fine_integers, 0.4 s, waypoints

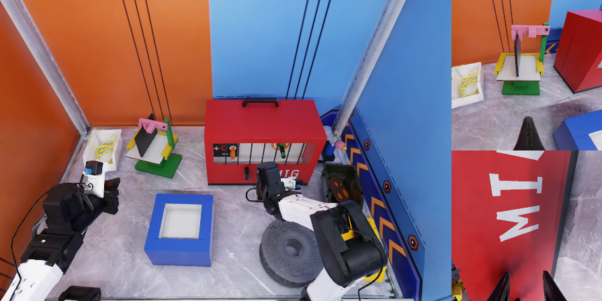R 413 -202 93, 80 -1 -59, -59 -1 -80, 36. L 298 248 239, 91 -25 -34, -26 -96 0, 0. Camera -127 -58 873, 65 -1 -76, -1 -100 0
41309,-20209,9326,-16680,16585,-8462,3608,29785,24848,23861,24309,-3288,17137,0

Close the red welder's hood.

41746,-20026,9435,-16630,16427,-8348,3566,29792,24750,23810,24388,-3295,17092,0
